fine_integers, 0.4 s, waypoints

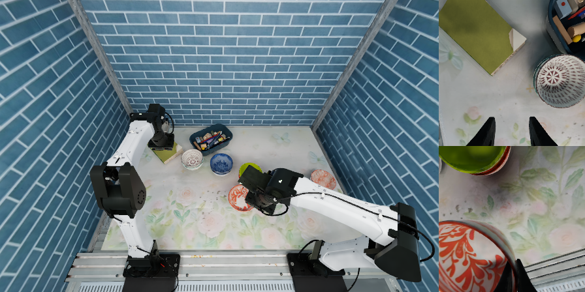R 185 -84 155, 20 6 -98, -45 -88 -14, 7. L 439 299 178, 29 0 -96, -1 -100 0, 38. Camera -55 63 796, 63 -1 -77, -1 -100 1
18546,-8436,15461,-29375,7203,-2760,668,43905,29928,17846,31063,-208,4584,3791

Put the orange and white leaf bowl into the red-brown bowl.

23708,-25164,16620,-26556,14911,-3599,0,43882,29911,17846,31061,-203,4561,3811
